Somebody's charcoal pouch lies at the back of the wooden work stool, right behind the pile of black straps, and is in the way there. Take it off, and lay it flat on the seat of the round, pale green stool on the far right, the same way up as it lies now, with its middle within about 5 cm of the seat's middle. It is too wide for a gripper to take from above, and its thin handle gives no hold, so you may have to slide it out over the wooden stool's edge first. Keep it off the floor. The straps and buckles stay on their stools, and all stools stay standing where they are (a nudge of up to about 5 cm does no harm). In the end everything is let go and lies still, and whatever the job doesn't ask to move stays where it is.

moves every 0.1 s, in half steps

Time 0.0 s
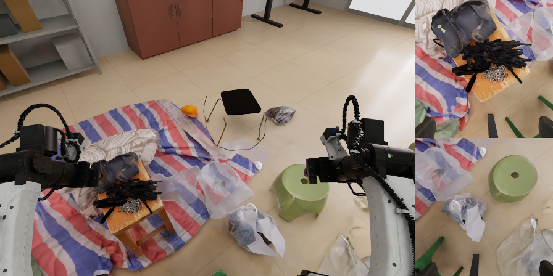C548 R581637334498587550600501502094 L406640334502588547600498500094

L503516525502496499492
L507532547502492499492
L509546569504490500484
L509548586507486502488
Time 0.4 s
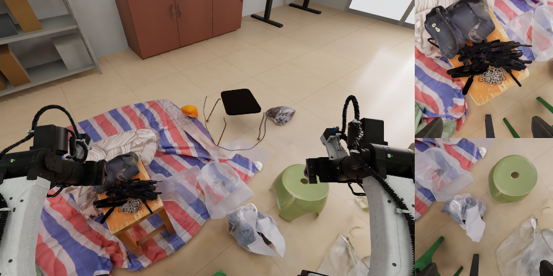C548 R581637334498587550600501502094 L407645338502589546600497501081

L504544592510484503494
L499524571512486504500
L499522571514486503487
L502526574514484503487
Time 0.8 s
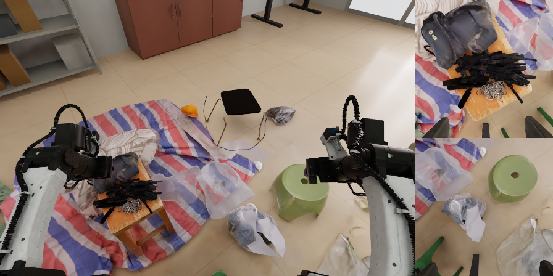C548 R581637334498587550600501502094 L408653349499588547600498507066

L507538587511484502493
L505532571510486503500
L503532571510486503487
L502530574512484504487
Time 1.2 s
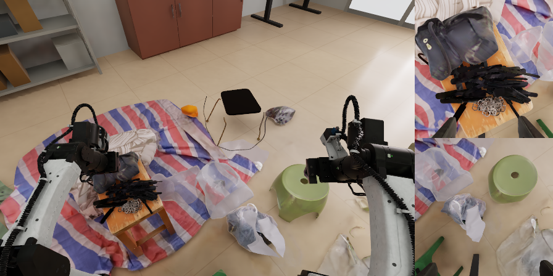C548 R581637334498587550600501502094 L410660359496588548599498513053

L506538585512484504494
L504532569510488503500
L504532569510486503487
L504532573511486502487
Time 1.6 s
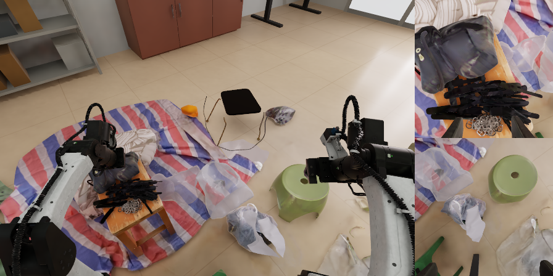C548 R581637334498587550600501502094 L411666367493587549599498517044

L508540585511484502494
L507528570510488503500
L506522574512486504487
L507512583517486504487
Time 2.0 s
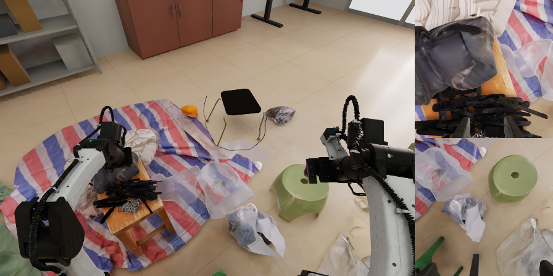C548 R581637334498587550600501502094 L412676376490588547597499523029

L508516597518484504494
L506508579516488503500
L505510577516486503487
L507510583517486504487
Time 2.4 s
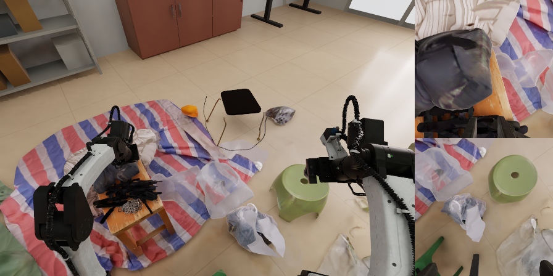C548 R581637334498587550600501502094 L413683386487587548596499528017

L509514593517484504494
L510514578514488503500
L507512566512488504487
L505504558514488503487
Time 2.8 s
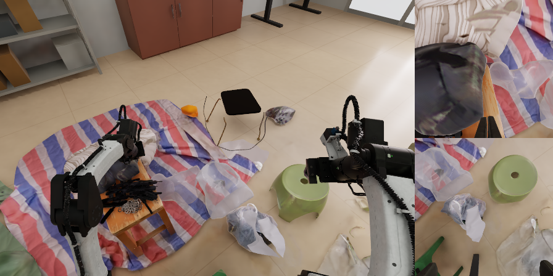C548 R581637334498587550600501502094 L414688394484586548595499532002

L505498560514490503500
L507500553512490504500
L505500547510492503500
L505500541510494503500
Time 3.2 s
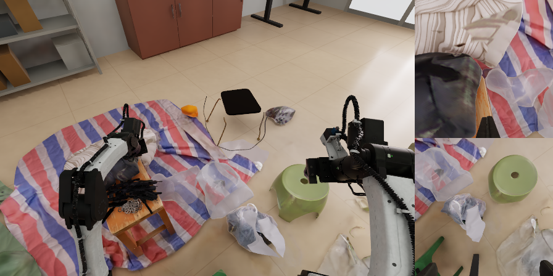C548 R581637334498587550600501502094 L415691400482585550593499536000

L505498537510494503500
L504498535510494503500
L505496537510494505500
L508498538510494505500
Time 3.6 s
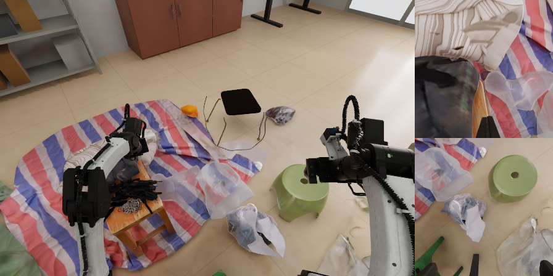C548 R581637334498587550600501502094 L415693403481584550593499537000

L506494532508496504500
L506492528508496504500
L504488522508496504500
L503490518508496504500
